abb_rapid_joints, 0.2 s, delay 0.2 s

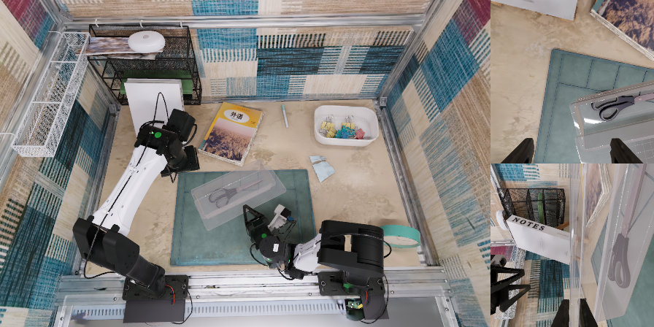R joints 76 103 24 67 49 98, 213 14 114, 89 44 -15, -13 -6 -99, 6. L joints -21 92 93 -77 -8 -32, 322 207 215, 25 4 -97, 20 -98 1, 63. Camera -87 11 997, 47 1 -88, -2 -100 -2
T_ROB_R: MoveAbsJ [75.7,102.9,23.5,67.4,49.0,98.2], vmax, fine, tool0;
T_ROB_R: g_MoveTo 6.4;
T_ROB_L: MoveAbsJ [-20.8,92.1,92.7,-76.6,-7.5,-31.8], vmax, fine, tool0;
T_ROB_L: g_MoveTo 62.9;

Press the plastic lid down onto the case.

T_ROB_R: MoveAbsJ [75.7,102.9,23.5,67.4,49.0,98.1], vmax, fine, tool0;
T_ROB_R: g_MoveTo 0.0;
T_ROB_L: MoveAbsJ [-42.7,94.8,93.0,-78.8,-13.3,-55.9], vmax, fine, tool0;
T_ROB_L: g_MoveTo 63.8;
